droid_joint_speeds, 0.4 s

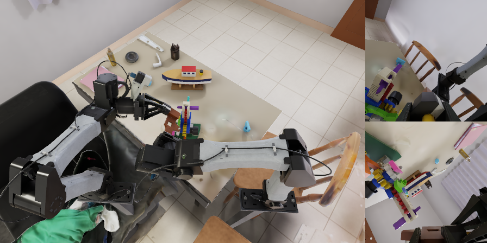R joints 89 99 86 -53 54 -78, 139 73 230, 81 24 -54, 13 82 55, 23. L joints -13 62 42 -3 69 -11, 227 94 273, 10 -98 -14, -83 -16 54, 33. Camera -189 0 857, 53 3 -85, 5 -100 -1

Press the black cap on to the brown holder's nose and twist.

[0.01, -0.03, -0.03, 0.04, -0.01, 0.00, 1.00, 0.01, 0.01, 0.02, -0.03, 0.01, 0.02, 1.00]
